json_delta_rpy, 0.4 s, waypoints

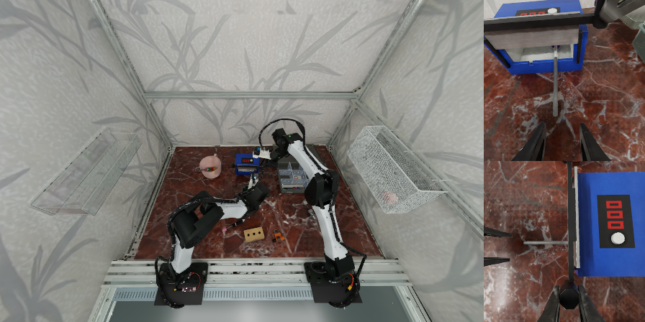R 478 -53 116, 3 57 -82, 100 -5 0, 16. L 380 3 54, 84 -7 -54, -11 -99 -4, 32. Camera -45 55 798, 63 1 -77, 0 -100 -1

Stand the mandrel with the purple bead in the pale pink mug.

{"right": {"position": {"x": 1.1, "y": -0.2, "z": -0.3}, "rotation": {"roll": 0.1, "pitch": 0.2, "yaw": 0.8}, "grip": 0.00}, "left": {"position": {"x": 38.0, "y": 5.9, "z": -24.0}, "rotation": {"roll": -2.9, "pitch": -2.3, "yaw": 4.4}}}
